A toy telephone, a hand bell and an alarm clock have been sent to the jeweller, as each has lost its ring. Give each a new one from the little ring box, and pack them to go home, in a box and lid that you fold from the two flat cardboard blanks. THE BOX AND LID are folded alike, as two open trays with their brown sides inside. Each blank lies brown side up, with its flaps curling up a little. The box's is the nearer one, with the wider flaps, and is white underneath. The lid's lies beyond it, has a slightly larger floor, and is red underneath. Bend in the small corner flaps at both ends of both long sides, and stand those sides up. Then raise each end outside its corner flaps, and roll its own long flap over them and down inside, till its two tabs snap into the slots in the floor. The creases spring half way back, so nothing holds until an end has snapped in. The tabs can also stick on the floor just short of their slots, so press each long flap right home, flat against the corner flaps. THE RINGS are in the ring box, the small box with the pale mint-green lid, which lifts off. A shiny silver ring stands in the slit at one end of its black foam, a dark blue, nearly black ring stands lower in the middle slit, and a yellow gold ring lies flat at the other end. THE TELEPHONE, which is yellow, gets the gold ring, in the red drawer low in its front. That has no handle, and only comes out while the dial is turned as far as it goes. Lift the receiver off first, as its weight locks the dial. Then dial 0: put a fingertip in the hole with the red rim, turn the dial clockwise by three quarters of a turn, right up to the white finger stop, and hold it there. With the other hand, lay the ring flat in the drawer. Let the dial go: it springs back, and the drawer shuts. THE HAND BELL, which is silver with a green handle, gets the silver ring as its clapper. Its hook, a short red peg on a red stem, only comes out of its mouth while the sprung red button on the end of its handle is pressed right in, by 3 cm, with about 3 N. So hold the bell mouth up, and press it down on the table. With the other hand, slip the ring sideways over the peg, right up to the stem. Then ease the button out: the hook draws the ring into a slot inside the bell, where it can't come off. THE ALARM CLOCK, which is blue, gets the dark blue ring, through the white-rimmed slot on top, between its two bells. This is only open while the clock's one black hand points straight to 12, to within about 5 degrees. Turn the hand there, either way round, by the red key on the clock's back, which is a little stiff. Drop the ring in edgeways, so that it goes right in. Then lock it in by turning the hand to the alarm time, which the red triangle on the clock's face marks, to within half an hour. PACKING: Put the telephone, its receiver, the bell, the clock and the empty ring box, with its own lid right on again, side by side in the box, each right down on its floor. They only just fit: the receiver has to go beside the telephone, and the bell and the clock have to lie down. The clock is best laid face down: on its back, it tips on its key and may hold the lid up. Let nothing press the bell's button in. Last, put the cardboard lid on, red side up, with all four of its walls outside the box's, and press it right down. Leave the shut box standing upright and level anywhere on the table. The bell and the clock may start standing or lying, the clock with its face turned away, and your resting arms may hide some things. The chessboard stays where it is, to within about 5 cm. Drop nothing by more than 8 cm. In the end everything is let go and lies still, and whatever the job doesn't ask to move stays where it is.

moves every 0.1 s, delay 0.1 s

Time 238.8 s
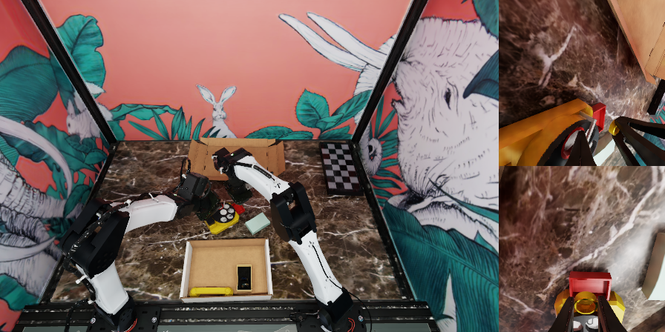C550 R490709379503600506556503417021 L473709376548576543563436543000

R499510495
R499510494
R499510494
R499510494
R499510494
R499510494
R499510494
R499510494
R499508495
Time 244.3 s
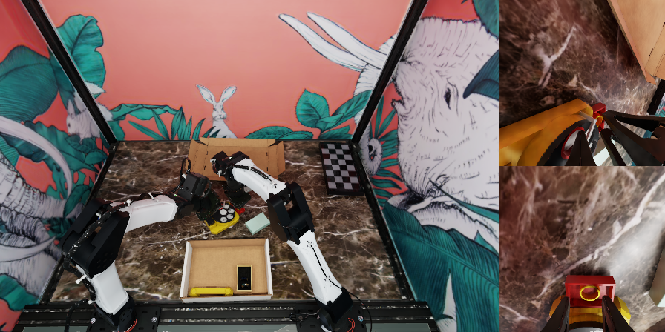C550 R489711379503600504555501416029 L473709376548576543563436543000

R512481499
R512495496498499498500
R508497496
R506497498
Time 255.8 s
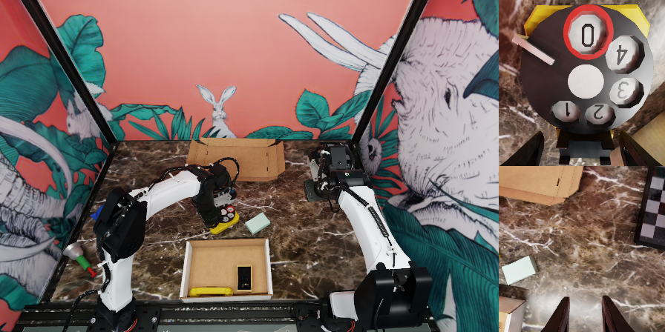C550 R550673368491587549598500518029 L464709361498600501555502417066

L501500499499500499473
L500500500500500499478
L500500500500500499478
L500500500500500499478
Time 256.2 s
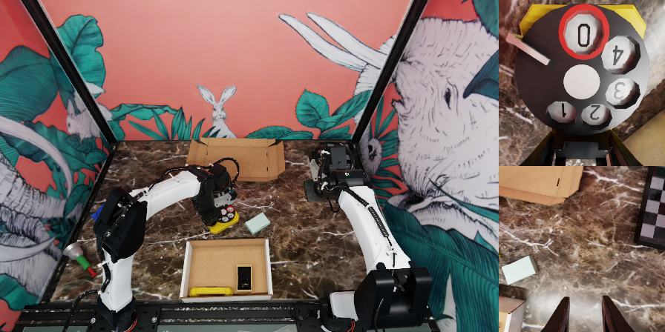C550 R550673368491587549598500518029 L464710361499600500555501417053

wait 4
L501487499
L501475499
L501454499501500498490
L501433499503500497490
L503417502506499495490
L504430503507499494490
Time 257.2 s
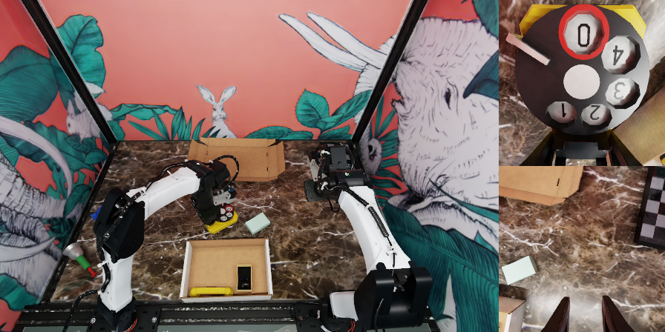C550 R550673368491587549598500518029 L463703360497600497555499417053

L501425499508498494490
L499433488506493495490
L500435481505489495490
L503446471505483494490
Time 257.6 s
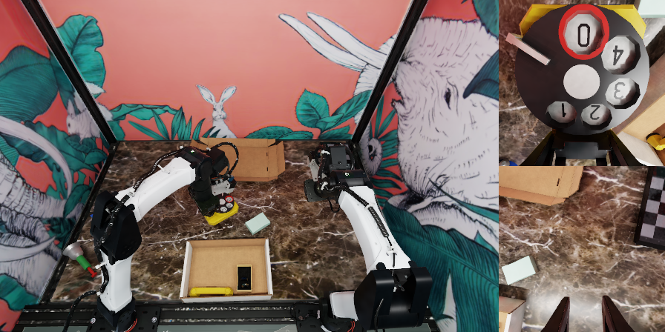C550 R550673368491587549598500518029 L464690360499600500557500418053

L504456464505478494490
L505466459504473494490
L504473457503471495490
L504477459502469496490
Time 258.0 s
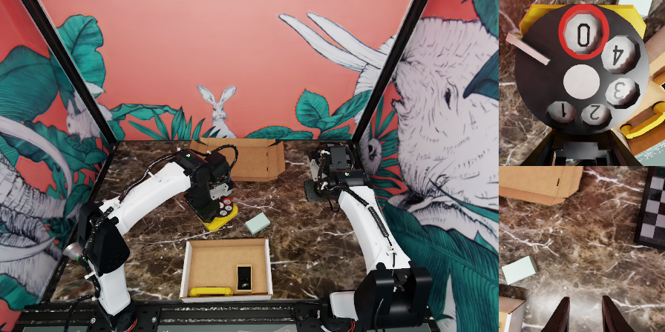C550 R550673368491587549598500518029 L465684350500600500567500426053

L505477461503468495490
L505477461504467495490
L505477459504467495490
L506477459505467495490
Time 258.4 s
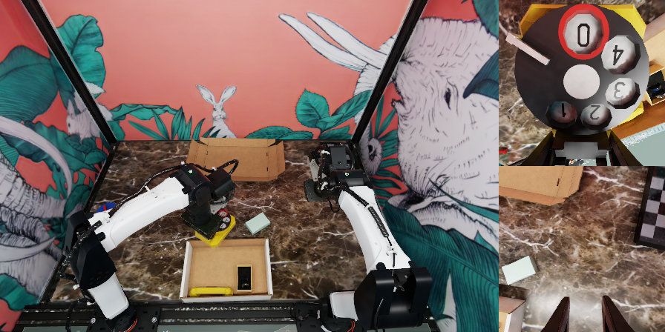C550 R550673368491587549598500518029 L466683334498600497585500447053

L505478459505467496490
L503480472505474496490
L502481473505474496490
L501482470504473497490
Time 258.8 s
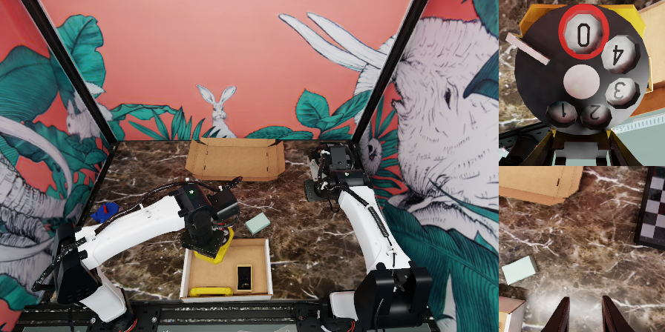C550 R550673368491587549598500518029 L469682320499600496595500468053

L500482474505476497490
L501485472505478497490
L499489476505478498490
L499491480505480498490
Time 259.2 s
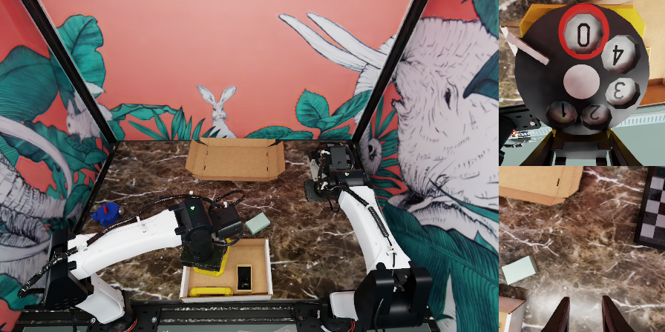C550 R550673368491587549598500518029 L470682310498600495599501485053

L500496490505485497490
L500498499505489496490
L500499504506492495490
L501497505506494495490
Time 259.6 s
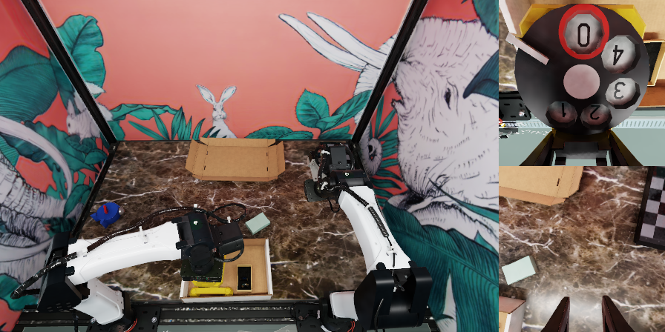C550 R550673368491587549598500518029 L469686304496600494600504496053

L503494505506495495490
L503492505506496495490
L502492505506497495490
L501493504506497496490
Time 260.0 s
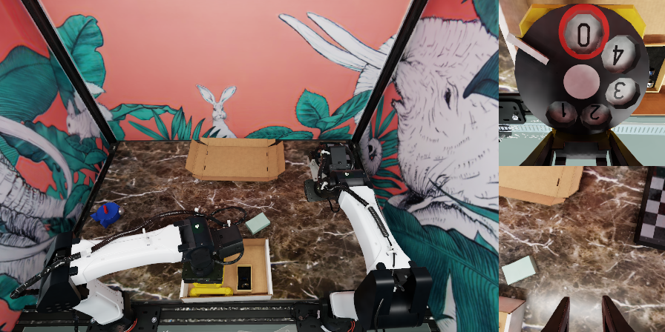C550 R550673368491587549598500518029 L469690304497600494600503499053

L501492504506498496490
L501489505506498495490
L501486506506498495490
L501484506506498496490
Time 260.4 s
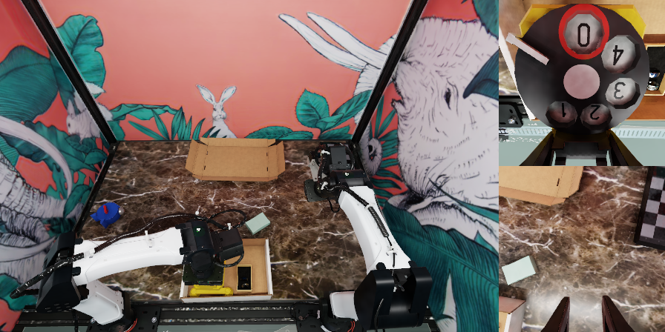C550 R550673368491587549598500518029 L469693304497600494600503499053

L501483506505498496490
L501483506505498496490
L500483506505498496490
L501483506505498496490
L501483506505498496490
L500483506505498496490
L500483506505498496490
L500484506505498496490
L500483506505498496490
L500483506505498496490
L500484506505498497490
L500484506505498497490
L499494507505498497490
L498505508505498497490
L496513510505498497490
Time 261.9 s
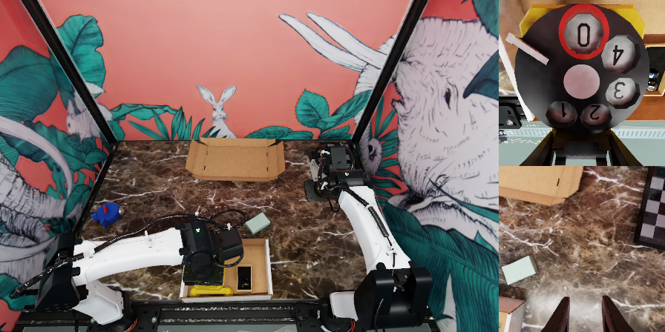C550 R550673368491587549598500518029 L469694304497600494600503499053

L497512511506498496490
L502503512506498495490
L502494516507499494490
L500493519507499495490
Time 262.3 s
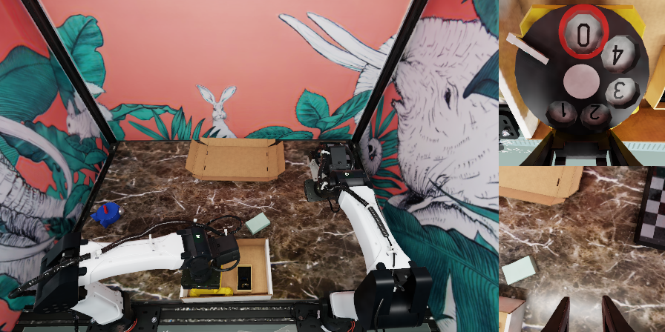C550 R550673368491587549598500518029 L467701303496600493600504500053

L498493521507499495490
L498493521508498497490
L496493521508498498490
L495493521508499499490
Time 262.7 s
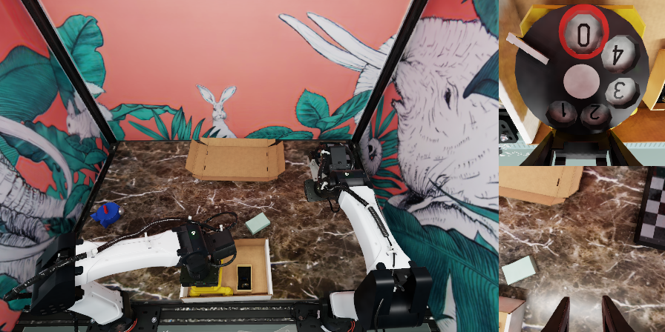C550 R550673368491587549598500518029 L466701305500600492600500500053

L493494521508499500490
L492493520508499500490
L492493519508499501490
L492493517508499501490
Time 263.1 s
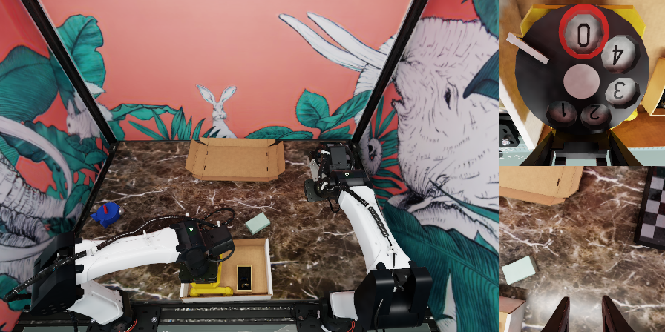C550 R550673368491587549598500518029 L466701307501600492600499501053

L494492515508500501490
L494492514508500501490
L494492513508500501490
L495492513508499501490
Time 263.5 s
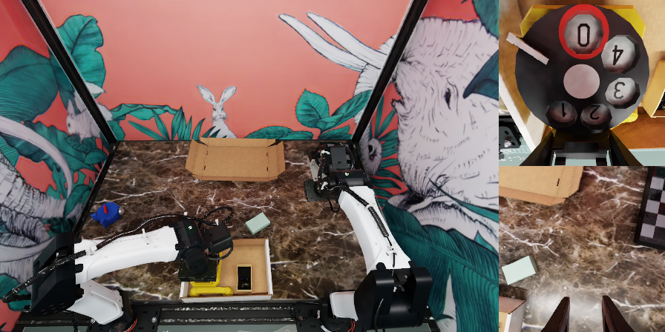C550 R550673368491587549598500518029 L465701308502600492600498500053

L494492513508499501490
L494492513508499501490
L495492513508499501490
L495492513508499502490
L495492513508498502490
L495492513508498502490
L495492513508498502490
L495492513508498502490
L494492514508499502490
L494491515508499502490
L495492512507499501490
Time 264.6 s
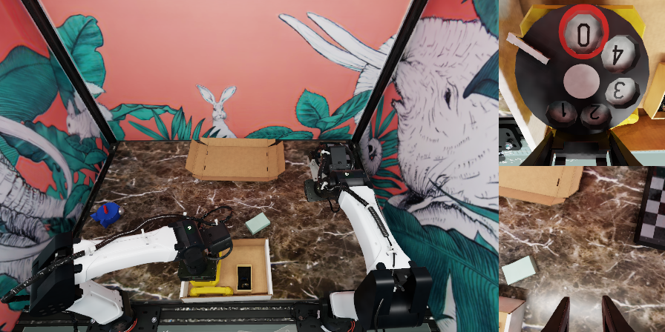C550 R550673368491587549598500518029 L464701309501600494600499500053

L498492506504499500490
L500492503503500499490
L500492502
L500492502
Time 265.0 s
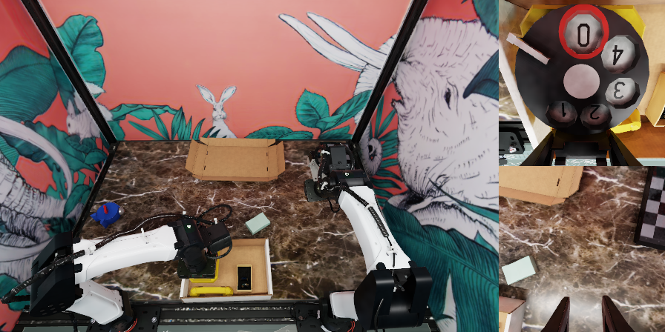C550 R550673368491587549598500518029 L463701311500600497600500501053

L500492502
L500492502
L500492502
L500492502
L501494502
L501495502
L503497502
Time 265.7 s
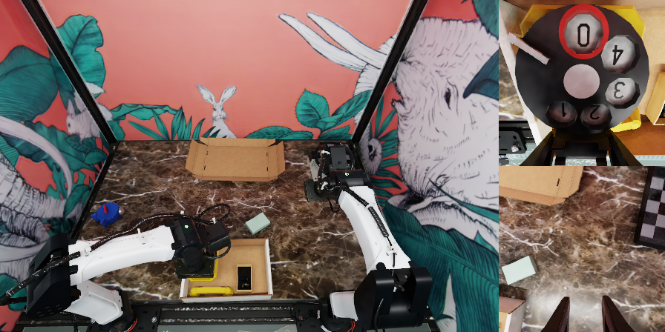C550 R550673368491587549598500518029 L463700311500600498600500501053

L503497502
L504497502
L504497502
L504497502
L504497502
L504497502
L504497502
L503498502
L502499501
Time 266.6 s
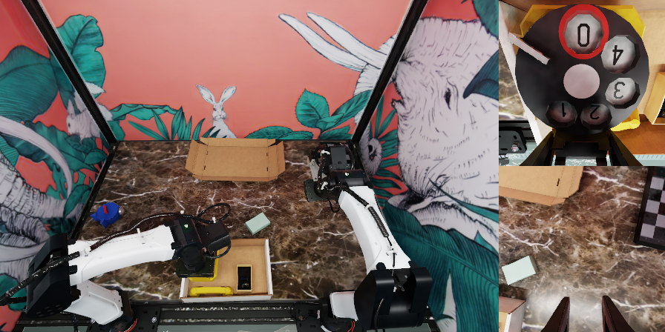C550 R550673368491587549598500518029 L463700311500600499600500501053

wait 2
L501506501
L501513501
L501513500
L500517500
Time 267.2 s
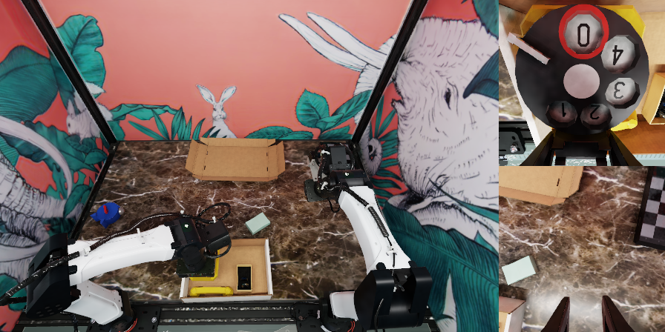C550 R550673368491587549598500518029 L464700312501600499600499501053

L499519499
L499521500
L499518499
L500517500
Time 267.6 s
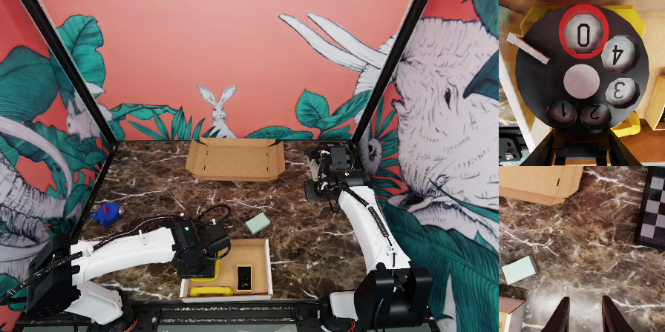C550 R550673368491587549598500518029 L464703312502600500600498501053

L500518499
L499520499
L498522499
L498520499
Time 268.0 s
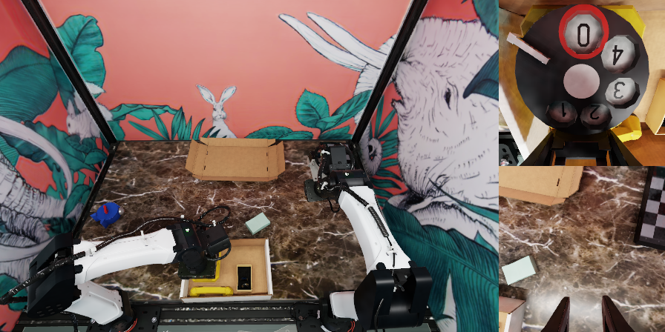C550 R550673368491587549598500518029 L464705312503600500600497501053

L499516499
L499513499
L498512499
L497512499
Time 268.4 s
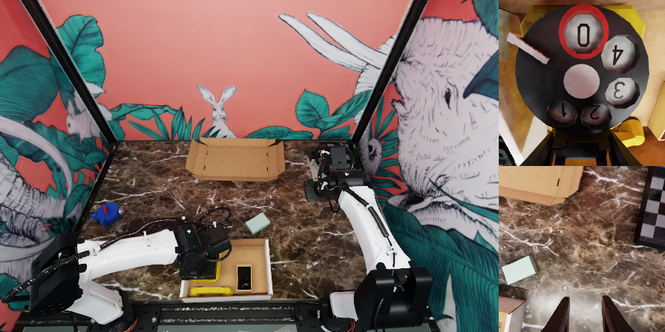C550 R550673368491587549598500518029 L464706312503600500600497501053

L497512498
L497510498
L498506499
L500503500
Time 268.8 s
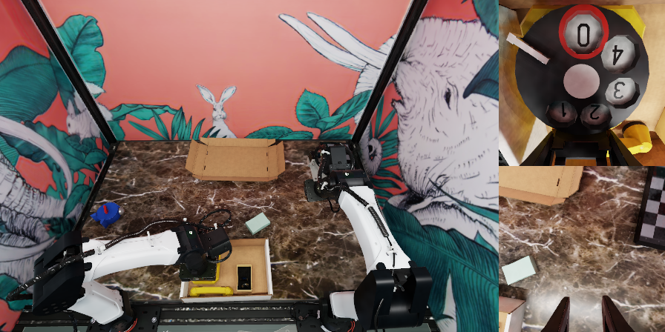C550 R550673368491587549598500518029 L464709312501600499600499501053

L499503499
L499503499
L498503499
L498503499
L499503498
L498503498
L498503499
L498503499
L498503499
R490504489497502502500 L499503498499500501514
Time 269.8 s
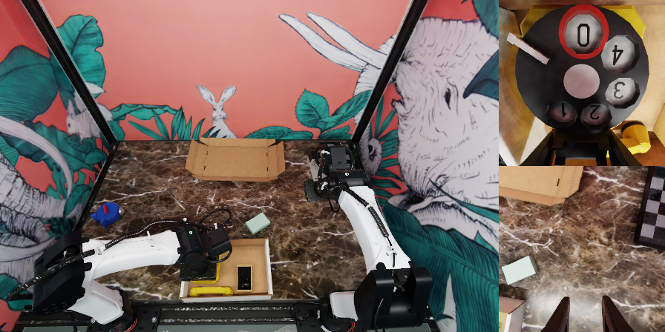C550 R550673368491587549598500518029 L464709312501600500600499501053

R480508478494504505500 L498503499499500501512
R473512468491506506500 L498503498499500501510
R479512469492506505500 L498503497
R481512467491507505500 L498503495
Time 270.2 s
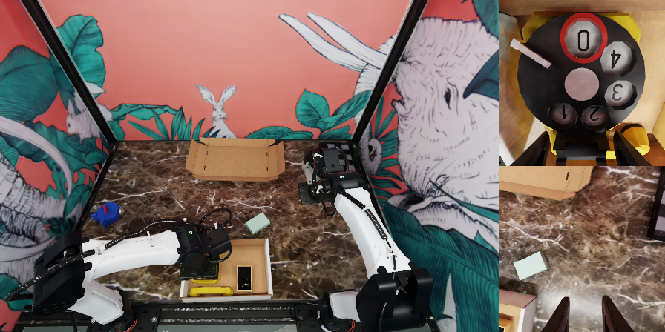C550 R544675364488588546598505518029 L464709313501600501600499501064

R481514466490508504500 L498503495
R475517461488507504500 L498503495
R482514467490506503500 L498503495
R484514467490507502500 L498491494
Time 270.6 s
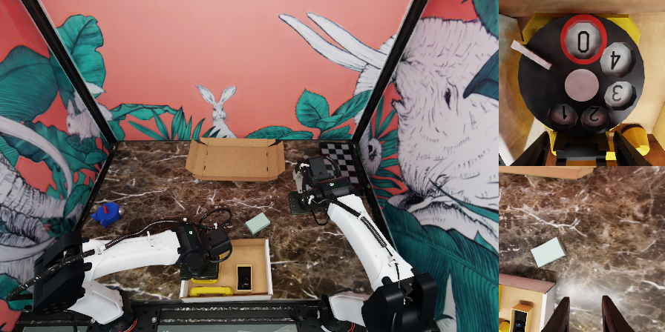C550 R536677355484591539598511515029 L464709313501600502600499501064

R483514466489508501500 L498478494
R477516460488507501500 L497467494
R486514468490507500500 L494473493497500502500
R488514468491507499500 L490474491496500504500
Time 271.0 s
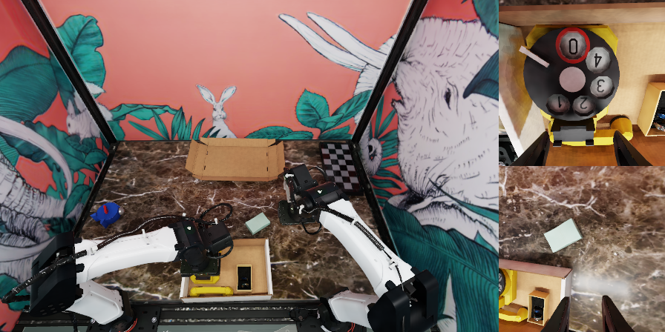C550 R527680346482594530598515511029 L466702314505600503600495501064

R486514467491506498500 L487475489495500505500
R479516461490504497500 L488469490495500505500
R487513468491505497500 L489475490495500504500
R489515470492506495500 L485478494496500504500
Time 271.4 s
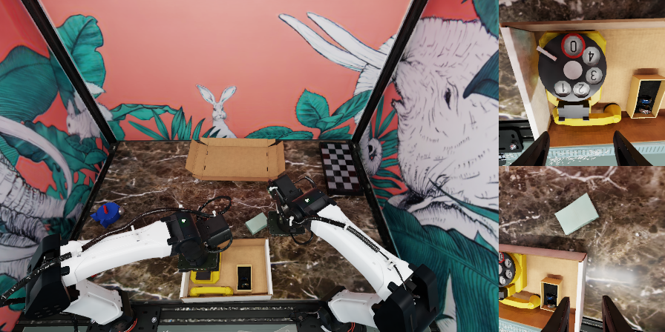C550 R519683337481595523598517510029 L466692314505600504600495501064

R488517469491506494500 L481480497497500505500
R482521463490504492500 L480476501498501504500
R490519471492505493500 L483480500498502503500
R492518472493506492500 L476487508501503504500
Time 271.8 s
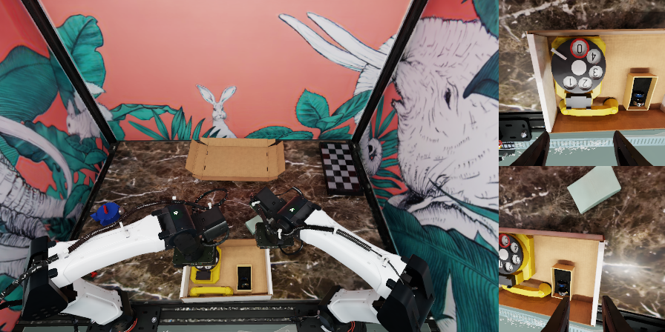C550 R512685329482597517598517509029 L464686315504600505600496502064

R490516471494506491500 L470494515502505504500
R484519465493504490500 L465496524505505504500
R490515474495505491500 L472499517503506503500
R489511478497506492500 L473501516503507504500
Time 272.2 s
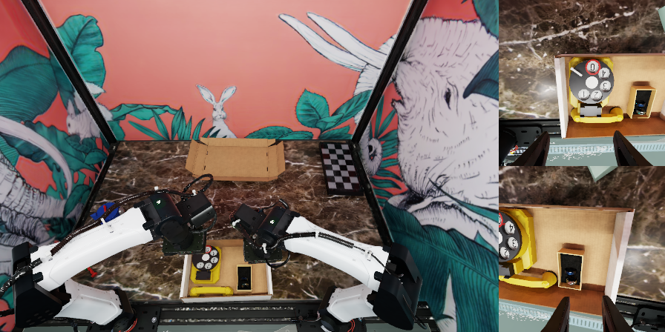C550 R504691318488599509599511508029 L457680323504599512600495503064

R485508477499507492500 L473502519504508503500
R480511471499505491500 L470501525506508502500
R488510478499506492500 L478501519504507502500
R498517488500506493500 L481500520505509501500
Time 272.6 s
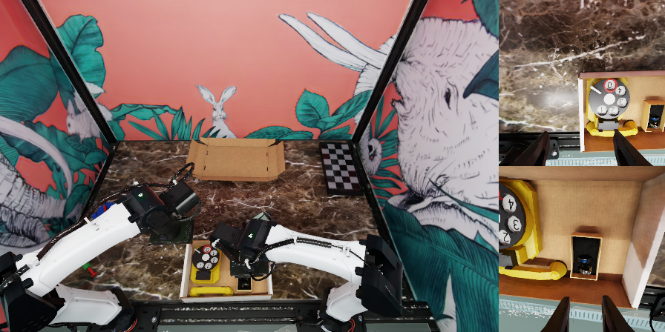C550 R497694310492600506599507507029 L448679330503598518600497501064

R502522495501506495500 L480501523505509501500
R501530496502504495500 L475500529507509500500
R504528495501503494500 L482501521505508500500
R505519498502502495500 L484500521506510500500
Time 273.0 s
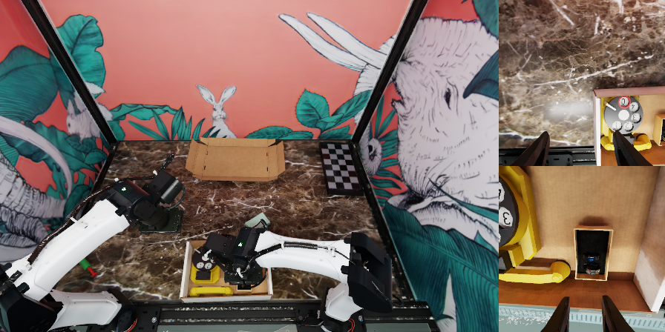C550 R494700306496600504600504503029 L439677339502597526600498499064

R506509501502502497500 L483501524506510500500
R508506500502501497500 L478500530507509500500
R510506500502501496500 L486501522505508499500
R511506499502501495500 L489500523506510498500
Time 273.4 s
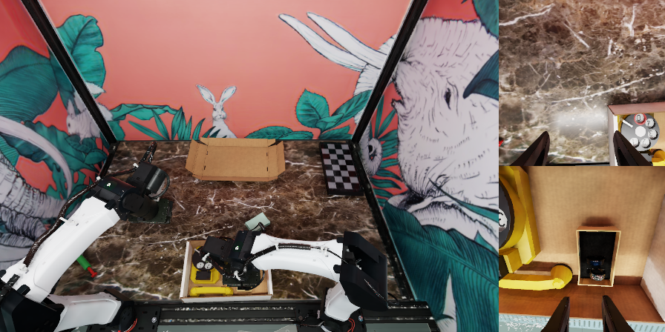C550 R493702306495600504600505502029 L430675348500594533600501497064

R511505499502501495500 L488499526506511497500
R511505499502500495500 L484499530507510497500
R511505499502500495500 L490500524506510497500
R511506499502500495500 L497501522505511497500
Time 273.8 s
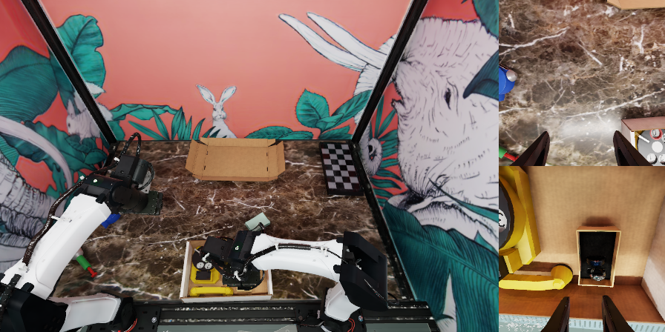C550 R493702306495600504600505501029 L422674355500592540600503494064

R511506499502500495500 L499502521505510496500
R511506499502500495500 L498503521504509496500
R512505499502500495500 L499502519504508496500
R512505499502500495500 L502502517503508496500
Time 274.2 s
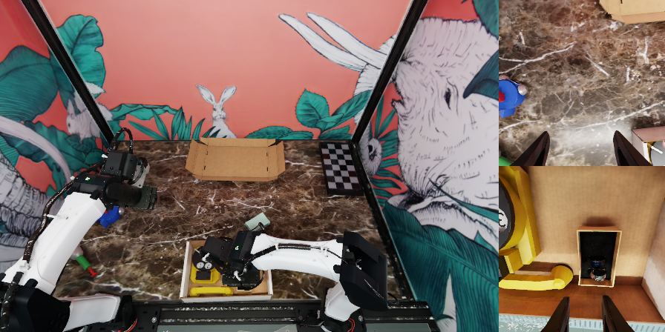C550 R493702306495600505600505501029 L417673360501589545600503491064

R510504499501500496500 L504502515503507496500
R509503500501500496500 L505501514503507496500
R509503500501500496500 L505501514503506496500
R509503500501500496500 L504500514503506496500
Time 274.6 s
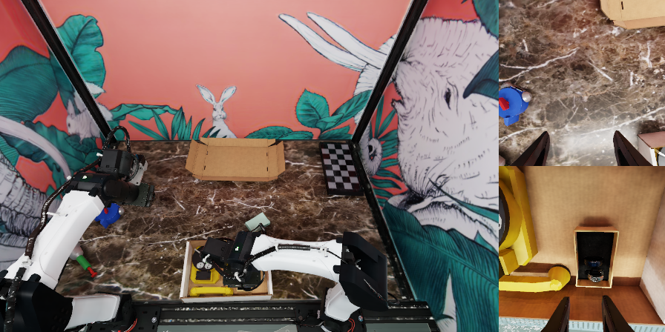C550 R493703306496600505600504502029 L415673363502588547599504488064

R509503500501500496500 L503500514503506496500
R509503500501500496500 L505500512502506496500
R508503499501500496500 L508500510502505496500
R507502499500500497500 L510499508502505496500
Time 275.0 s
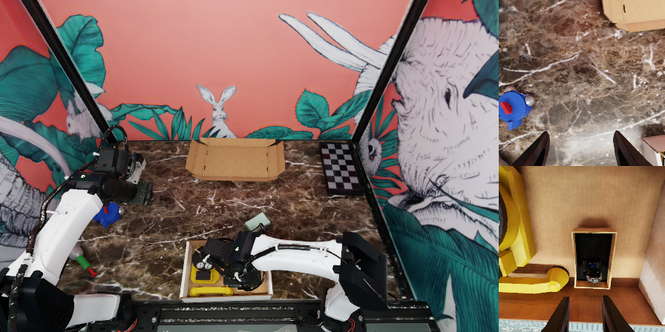C550 R494703307497600506600503502029 L414673365503588548599504488064

R505501499 L510499507502505495500
R504501499 L510500507501505495500
R503501499 L510500507501505496500
R503500499 L509500507501504496500
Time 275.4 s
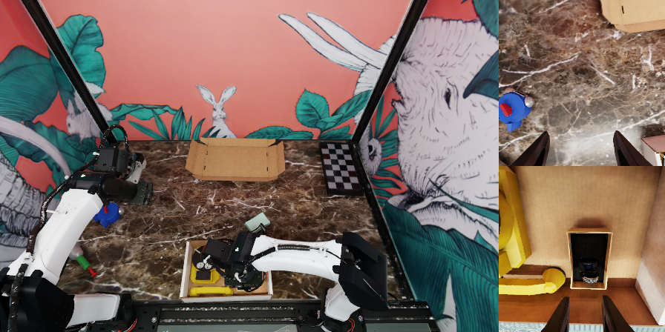C550 R495703307498600506600501502029 L414673365503588548599504487064

R502500499 L509500506501504496500
R502500499 L508500506501504496500
R502500499 L508500506501504496500
R502500499 L508501506501504496500
R502500499 L508500506501504496500
R502500499 L509500506501504496500
L508500506501504496500
L508500506501504496500
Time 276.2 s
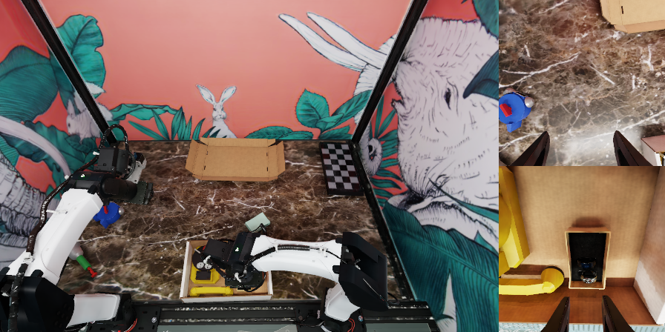C550 R495703306499600506600501502029 L414673365503588548599504487064

L508501506501504496500
L508500506501504496500
R500505500 L509500506501504496500
R500509500 L508500506501504496500
R500512500 L508500506501504496500
R497509501 L509500506501504496500
R495508502 L508500506501504496500
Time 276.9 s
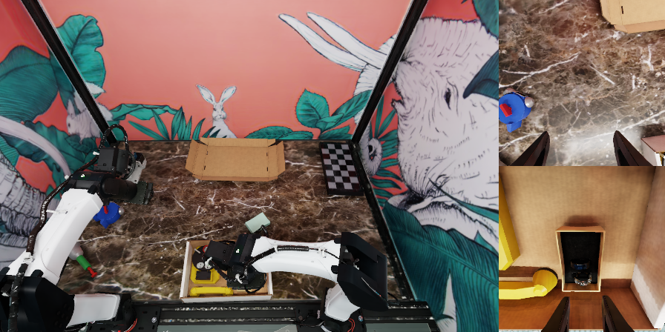C550 R497705306501600505600499502029 L414673365503588548599504487064

R494509503 L508501506501504496500
R494511503 L508500506501504496500
R495512503 L509500506501504496500
R494509503 L508500506501504496500
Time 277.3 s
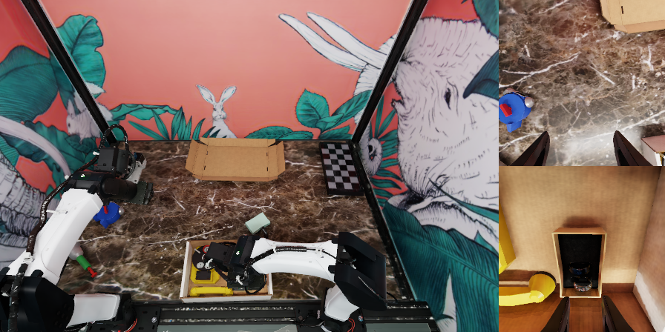C550 R497708306501600505600499502029 L414673365503588548599504487064

R494505503 L508500506501504496500
R494503503 L508500506501504496500
R495502503 L509500506501504496500
R496502502 L508500506501504496500
